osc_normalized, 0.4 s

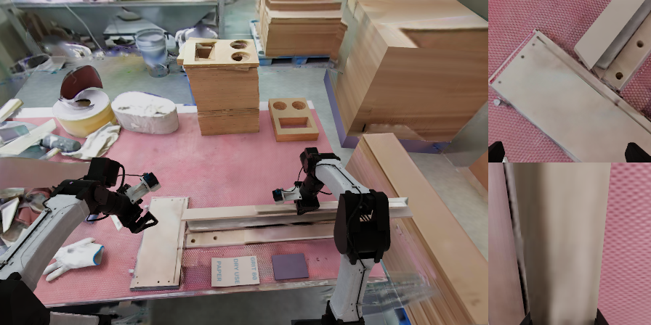R 376 -271 69, -2 13 -99, 100 4 -2, 40. L 314 226 166, 30 -38 -88, -77 -64 2, 95. Camera -83 -40 858, 65 -4 -76, -3 -100 3

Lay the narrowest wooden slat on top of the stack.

[-0.030, -0.012, -0.069, 0.003, -0.019, 0.005, 1.00, 0.000, 0.000, 0.000, 0.000, 0.000, 0.000, -0.99]
